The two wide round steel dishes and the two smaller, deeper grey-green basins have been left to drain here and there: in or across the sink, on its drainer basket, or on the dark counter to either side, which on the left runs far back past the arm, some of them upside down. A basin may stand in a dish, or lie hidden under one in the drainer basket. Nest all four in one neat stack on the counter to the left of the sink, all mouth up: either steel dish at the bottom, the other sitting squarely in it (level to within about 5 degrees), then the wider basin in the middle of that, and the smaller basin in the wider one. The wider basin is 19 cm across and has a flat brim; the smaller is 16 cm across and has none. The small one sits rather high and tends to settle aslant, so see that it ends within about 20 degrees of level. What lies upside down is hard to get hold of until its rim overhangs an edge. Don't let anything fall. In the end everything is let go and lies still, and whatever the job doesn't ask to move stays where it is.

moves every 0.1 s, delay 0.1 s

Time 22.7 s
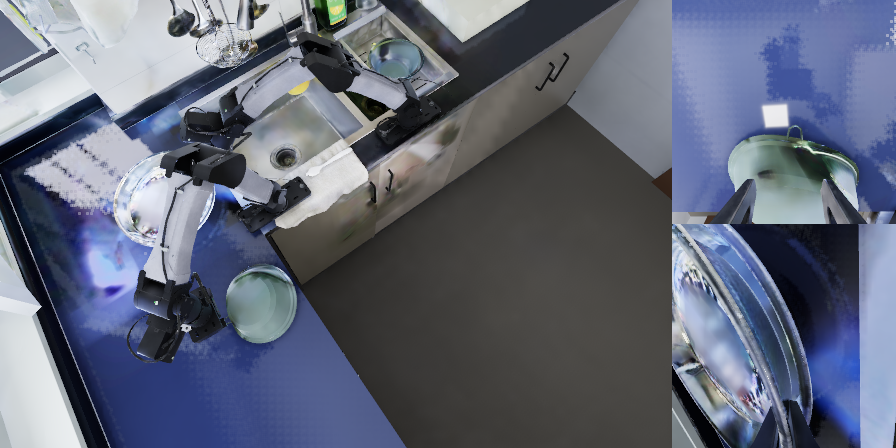C567 R395740383448581474575558531008 L416729287501600500450500586049

R499511500
R500512500
R501513501
R502513501
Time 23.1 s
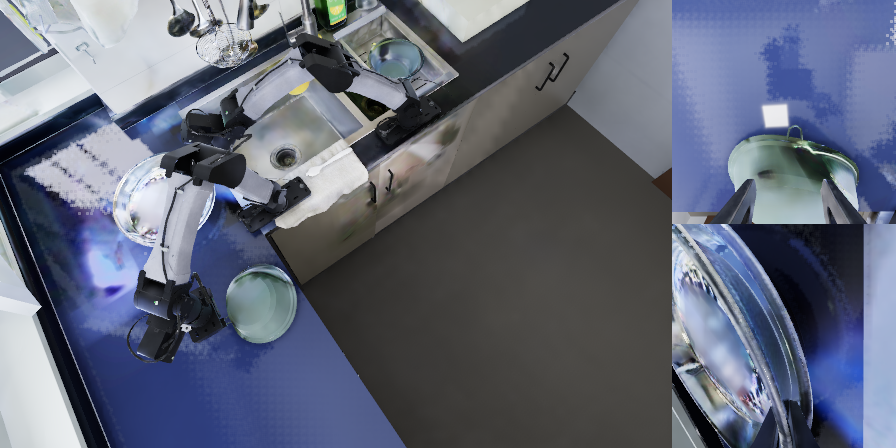C567 R394740383446580474574560530008 L416729287501600500450500586049

R502512501
R503511501500501497493
R503511501500501497493
R503511501500501497493
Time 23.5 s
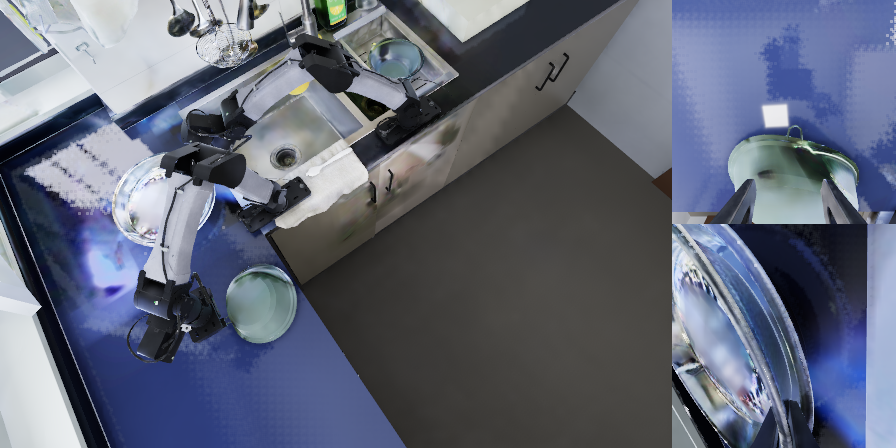C567 R394741383445580474574560530008 L416729287501600500450500586049

R503511501500501497493
R504511501501501497493
R505510501501500496493
R505509502501500496493
R506509501501500496493
